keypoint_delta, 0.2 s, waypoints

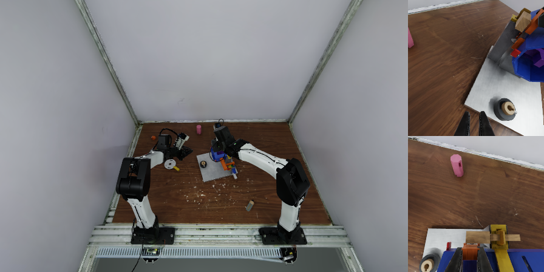R 64 741 570, -19 68 71, 97 0 26, 17. L -98 809 560, 77 49 41, 58 -29 -76, 12. Camera 910, -1 77 64, 100 2 0

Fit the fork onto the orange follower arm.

R499504500516500504487500496 L500500500497501504503498497
